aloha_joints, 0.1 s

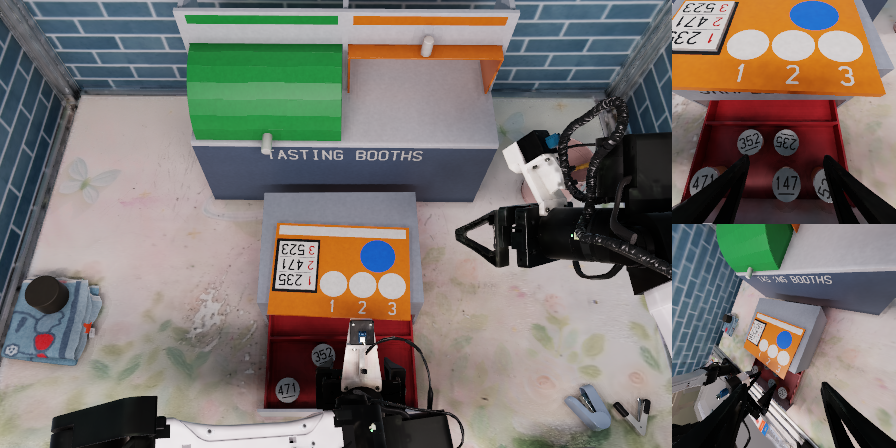R joints 4 75 81 -65 -37 -1, 289 -181 285, 37 64 -68, 38 -77 -52, 75. L joints -82 106 72 -48 -44 -80, 162 -31 95, 70 0 -71, 0 -100 1, 76. Camera 2 -4 867, 45 1 -89, 1 -100 -1
[-1.438, 1.849, 1.249, -0.846, -0.767, -1.394, 0.81, 0.070, 1.310, 1.419, -1.133, -0.650, -0.012, 0.80]

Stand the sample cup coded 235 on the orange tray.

[-1.432, 1.851, 1.235, -0.811, -0.763, -1.377, 0.57, 0.070, 1.310, 1.419, -1.133, -0.650, -0.012, 0.81]
